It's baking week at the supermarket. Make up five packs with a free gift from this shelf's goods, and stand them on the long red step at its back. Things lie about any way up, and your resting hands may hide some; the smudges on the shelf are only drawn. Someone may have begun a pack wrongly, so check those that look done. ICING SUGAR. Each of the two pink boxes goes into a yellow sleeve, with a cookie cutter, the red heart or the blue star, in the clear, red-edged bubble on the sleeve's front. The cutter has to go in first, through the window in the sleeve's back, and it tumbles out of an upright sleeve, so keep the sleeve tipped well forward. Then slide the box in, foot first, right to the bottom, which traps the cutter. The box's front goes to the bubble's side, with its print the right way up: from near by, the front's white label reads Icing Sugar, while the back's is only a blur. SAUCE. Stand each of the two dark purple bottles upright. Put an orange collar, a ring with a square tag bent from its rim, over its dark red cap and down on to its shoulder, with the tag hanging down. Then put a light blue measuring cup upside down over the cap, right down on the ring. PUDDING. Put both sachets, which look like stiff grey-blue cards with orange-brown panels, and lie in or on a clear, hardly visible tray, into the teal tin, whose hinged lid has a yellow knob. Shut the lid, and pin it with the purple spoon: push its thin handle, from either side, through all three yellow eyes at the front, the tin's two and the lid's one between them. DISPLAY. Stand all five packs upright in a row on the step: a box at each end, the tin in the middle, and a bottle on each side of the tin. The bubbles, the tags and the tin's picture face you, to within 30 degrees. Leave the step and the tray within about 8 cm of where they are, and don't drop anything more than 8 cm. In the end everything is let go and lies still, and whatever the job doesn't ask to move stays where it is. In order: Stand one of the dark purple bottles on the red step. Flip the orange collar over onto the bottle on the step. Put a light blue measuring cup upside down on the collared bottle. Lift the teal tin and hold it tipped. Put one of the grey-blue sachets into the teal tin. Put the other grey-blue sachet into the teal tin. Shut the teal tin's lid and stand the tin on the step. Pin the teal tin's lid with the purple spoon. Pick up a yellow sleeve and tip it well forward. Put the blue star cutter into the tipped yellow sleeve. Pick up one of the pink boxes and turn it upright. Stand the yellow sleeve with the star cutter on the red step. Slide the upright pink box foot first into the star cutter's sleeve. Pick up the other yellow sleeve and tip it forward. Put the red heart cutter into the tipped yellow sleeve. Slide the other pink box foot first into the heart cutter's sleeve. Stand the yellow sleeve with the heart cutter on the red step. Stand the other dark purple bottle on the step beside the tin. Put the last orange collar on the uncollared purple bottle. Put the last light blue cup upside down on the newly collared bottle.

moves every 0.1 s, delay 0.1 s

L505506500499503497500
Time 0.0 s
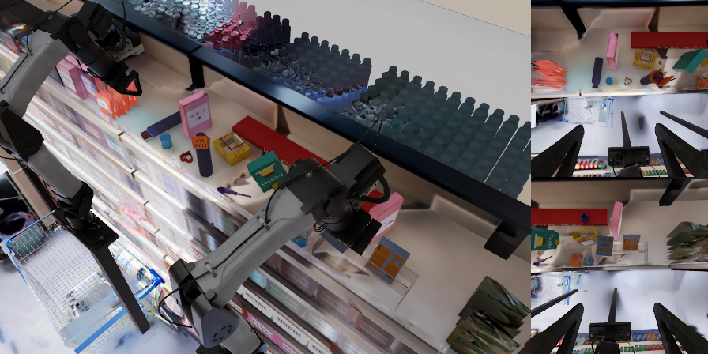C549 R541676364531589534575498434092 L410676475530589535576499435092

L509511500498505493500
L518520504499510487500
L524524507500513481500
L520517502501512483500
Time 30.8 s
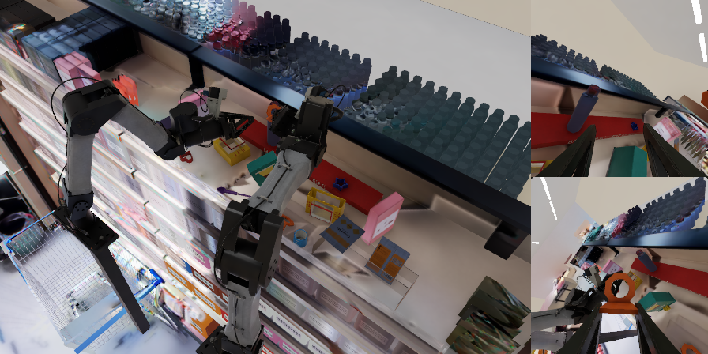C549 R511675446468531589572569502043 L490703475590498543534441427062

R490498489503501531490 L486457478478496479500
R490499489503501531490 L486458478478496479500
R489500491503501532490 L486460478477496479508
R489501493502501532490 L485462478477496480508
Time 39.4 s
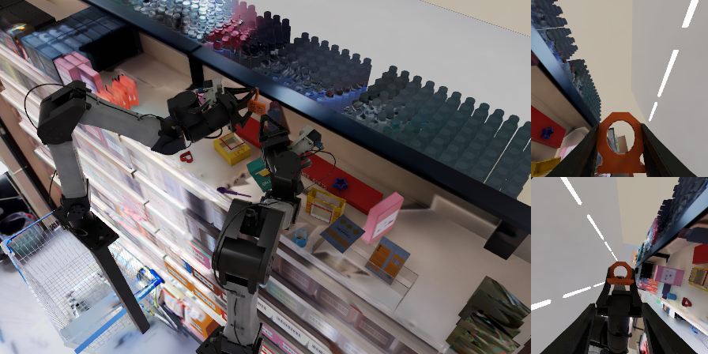C549 R503676440469480593508597523062 L496674462582487555497402481051

R503504495 L507506522504499512490
R503505497 L510508532505498517490
R504504497 L514514536506498520490
R505504497 L515515535506499521490
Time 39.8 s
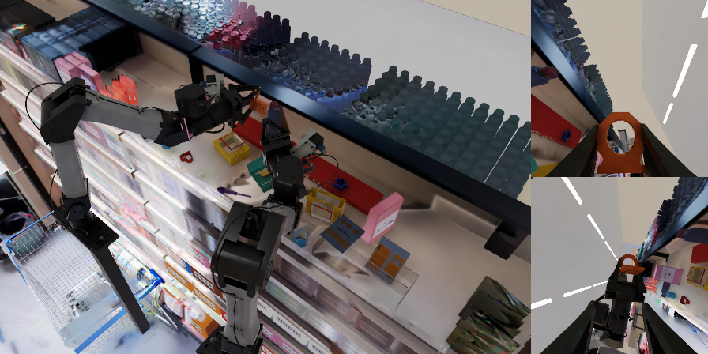C549 R503677439468480593507597523062 L498680474580505559520404480051

R504503498 L512509522505501514490
R502502499 L511508523505501514490
L512510527505500517490
L510508523504500513490
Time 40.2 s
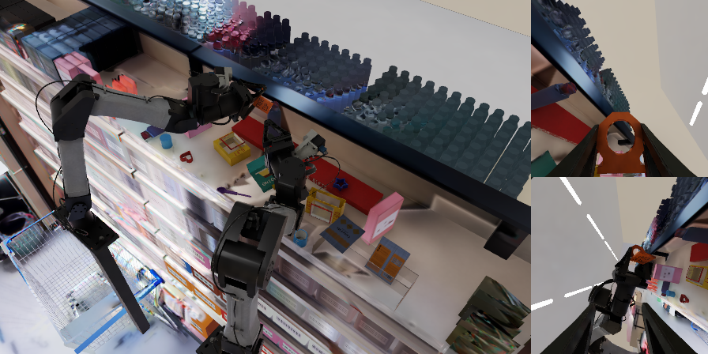C549 R503677438468481593506597523062 L501685481578517561537409479051

L510510526505499514490
L511513529504499517490
L510508524504500513490
L509510528505499514490
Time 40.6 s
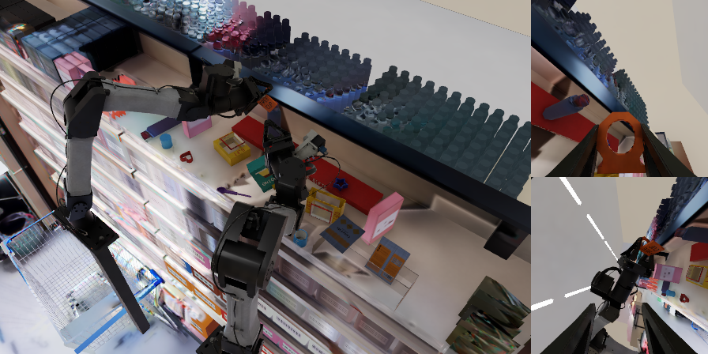C549 R503677438468481593506597523062 L503690489572529563552418478051

L510513531505499517490
L509509525504499513490
L507513527504498514490
L506514527503498516490
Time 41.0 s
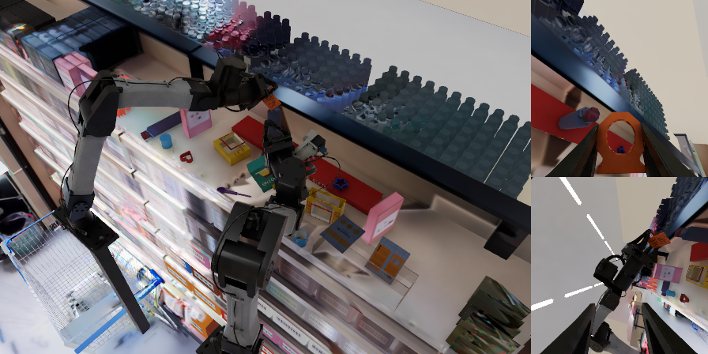C549 R503677438468481593506597523062 L507696497565542563567430477051

L506512526503497514490
L503515522503497510490
L501515516503498507490
L500516512502498506490
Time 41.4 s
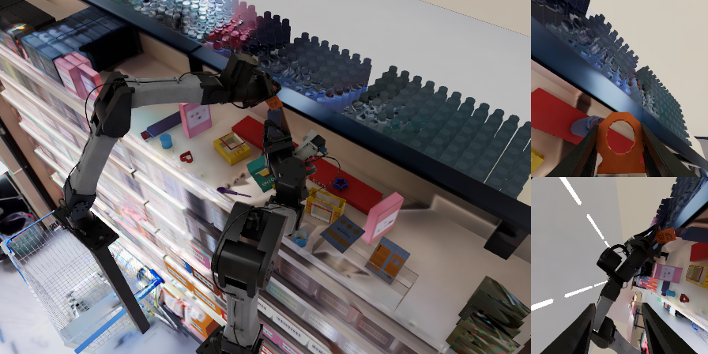C549 R503677438468481593506597523062 L508700501560547565574437477051

L499515511501498505490
L498512511501498504490
L498510509501498502490
L498509508
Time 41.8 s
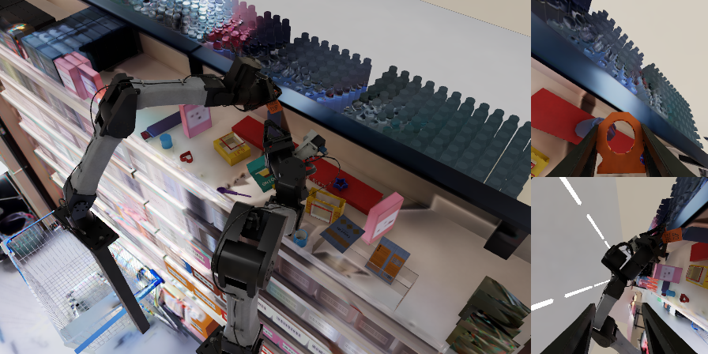C549 R503677438468481593506597523062 L508704502558550565577441477051

L499511507
L499514507
L498517506
L497518505500498503490
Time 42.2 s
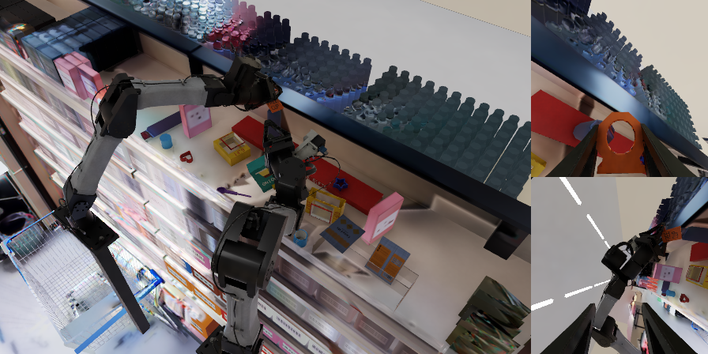C549 R503677438468481593506597523062 L509703503559548565576439476051

L496518505499498503490
L496517505499499503490
L496517504499499503490
L496517504499499503490
L496517504499499503490
L496515504
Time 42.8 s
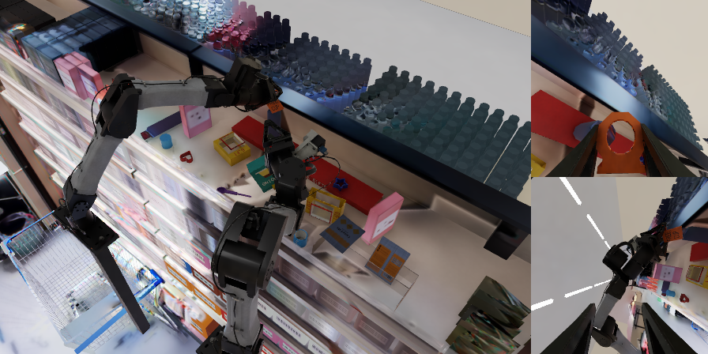C549 R503677438468481593506597523062 L509705504558549565576440477051

L497510503
L499504501
hold
hold
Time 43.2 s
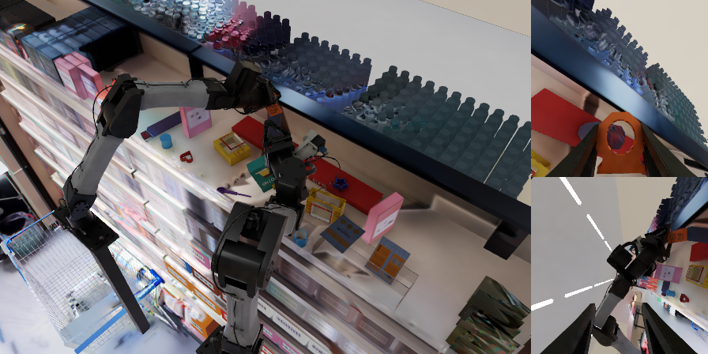C549 R503677438468481593506597523062 L508708504557550565578441477051

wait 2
L501501498
L502504496
L502506495501501501490
L502508495
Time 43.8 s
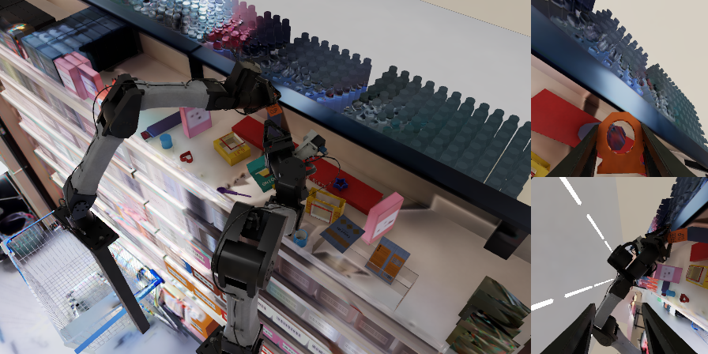C549 R503677438468481593506597523062 L508709505557550566578441477051

L502506496
L502506497
L502507498
L503507497
